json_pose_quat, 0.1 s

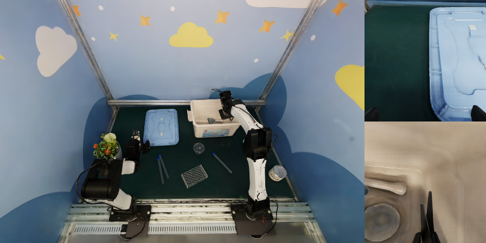R 551 -270 138, 49 -30 -82, 9 -92 39, 8. L 382 312 70, 87 9 -48, 10 -100 -1, 96. Camera -119 50 884, 64 -1 -77, -1 -100 0
{"right": {"position": [0.551, -0.270, 0.138], "rotation": [0.180, 0.950, 0.092, 0.238], "gripper": 0.008}, "left": {"position": [0.382, 0.312, 0.070], "rotation": [0.029, -0.860, -0.039, -0.508], "gripper": 0.096}}

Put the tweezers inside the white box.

{"right": {"position": [0.556, -0.268, 0.088], "rotation": [0.174, 0.960, 0.090, 0.198], "gripper": 0.003}, "left": {"position": [0.383, 0.313, 0.071], "rotation": [0.029, -0.860, -0.040, -0.508]}}
